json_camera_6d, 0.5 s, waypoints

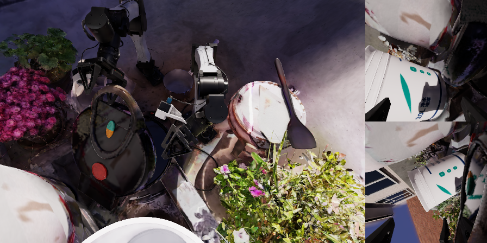R -233 -74 563, -8 97 -23, 35 24 91, 86. L -49 81 579, -77 64 2, -12 -16 98, 95. Camera 943, 0 -45 -89
{"right": {"position": [-0.233, -0.074, 0.563], "rotation": [-0.934, 0.009, 0.358, 0.349, 0.238, 0.906], "gripper": 0.086}, "left": {"position": [-0.049, 0.081, 0.579], "rotation": [-0.628, -0.752, -0.201, -0.116, -0.164, 0.980], "gripper": 0.095}}

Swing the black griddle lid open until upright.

{"right": {"position": [-0.269, -0.051, 0.486], "rotation": [-0.936, 0.198, 0.292, 0.350, 0.418, 0.839], "gripper": 0.085}, "left": {"position": [-0.052, 0.080, 0.580], "rotation": [-0.625, -0.754, -0.200, -0.115, -0.164, 0.980], "gripper": 0.095}}
